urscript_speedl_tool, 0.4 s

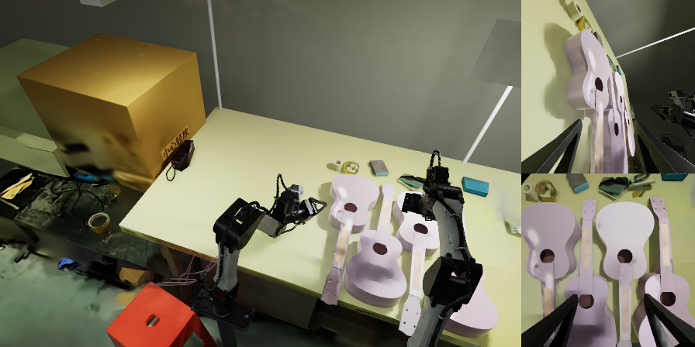R 557 902 713, 19 88 44, 92 0 -38, 88. L 226 992 799, 87 25 44, 36 -91 -21, 69. Camera 1136, 0 71 71, 100 0 0

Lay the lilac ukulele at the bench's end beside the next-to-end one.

speedl(in_tool([0.000, 0.000, 0.000, 0.00, 0.00, 0.00]), a=5) # right
rq_move(17) # right
speedl(in_tool([0.039, -0.034, -0.006, 0.25, -0.03, 0.13]), a=5) # left
rq_move(66) # left
